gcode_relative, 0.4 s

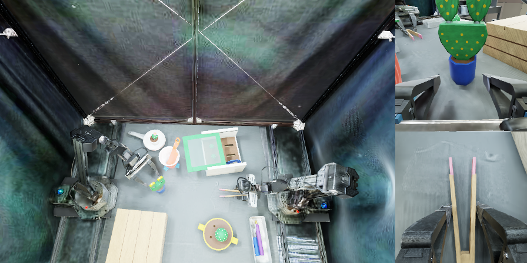R 34 -212 15, 1 72 -70, 100 -2 0, 31. L 85 196 40, -64 -74 -20, -76 66 -1, 65. Camera -210 -10 1220, 43 -1 -90, 2 -100 2

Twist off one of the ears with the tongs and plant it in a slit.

T1 G91 G1 X-1.2 Y5.3 Z12.1 A0.4 B0.0 C0.8 S27.4
T2 G91 G1 X0.0 Y0.0 Z0.0 A0.0 B0.0 C0.0 S65.8
